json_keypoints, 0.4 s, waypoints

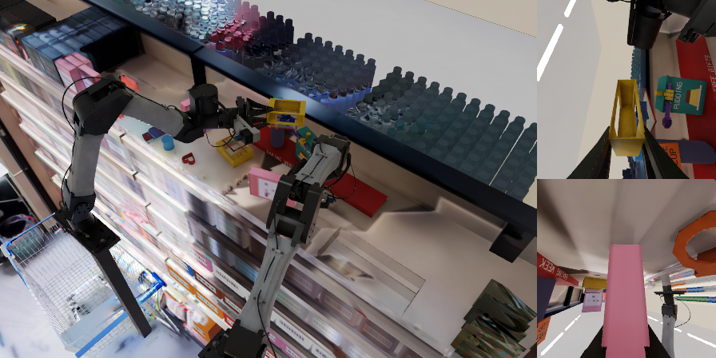R 442 -58 85, -21 67 -71, -95 -32 -2, 24. L 517 60 235, 74 -67 -4, -13 -9 -99, 36. Camera -190 -532 1023, 50 42 -75, 64 -77 0
{"right": {"points": [467.8, -138.3, 170.8, 463.2, -50.8, 85.8, 421.4, -64.9, 85.0]}, "left": {"points": [427.6, 140.9, 240.1, 512.8, 58.0, 207.5, 520.3, 62.9, 263.0]}}

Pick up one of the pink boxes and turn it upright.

{"right": {"points": [466.8, -137.0, 163.8, 449.3, -52.6, 79.8, 430.3, -58.8, 79.8]}, "left": {"points": [427.5, 140.9, 239.6, 515.1, 59.5, 225.1, 517.7, 61.3, 244.8]}}
